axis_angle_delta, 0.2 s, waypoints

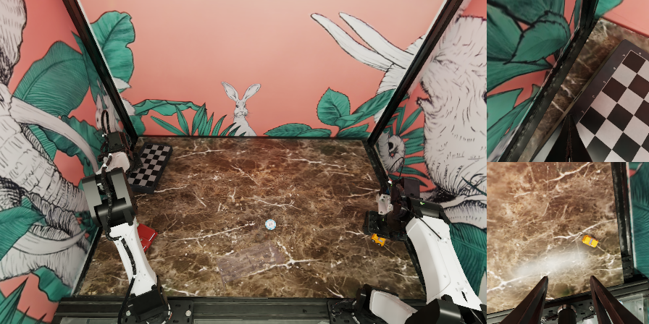R 209 -359 141, 26 -7 -96, -25 -97 1, 60. L 525 527 52, 49 27 -83, 49 -87 1, 0. Camera -124 67 878, 64 -1 -77, 0 -100 2

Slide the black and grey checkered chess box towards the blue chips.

right position: 0.0 0.0 0.0; rotation: -0.88 -0.40 -0.24 0.1; gripper: 6.0
left position: 2.0 2.9 1.9; rotation: 0.47 -0.70 0.54 8.2
